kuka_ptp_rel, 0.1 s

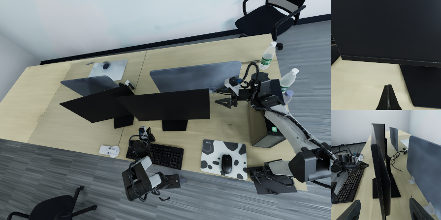R joints 6 85 71 -7 -64 -13, 369 -118 333, 31 94 -15, 94 -33 -10, 69. L joints 21 82 14 51 26 6, 351 363 112, 96 -11 -25, -11 -99 3, 0. Camera -5 0 973, 48 23 -85, -8 -95 -30

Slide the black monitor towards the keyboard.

R: PTP_REL {A1 -0.05, A2 0.03, A3 0.01, A4 0.03, A5 -0.15, A6 -0.02}
R: GRIP(67.8)
L: PTP_REL {A1 0.03, A2 0.05, A3 -0.03, A4 0.09, A5 0.02, A6 0.01}
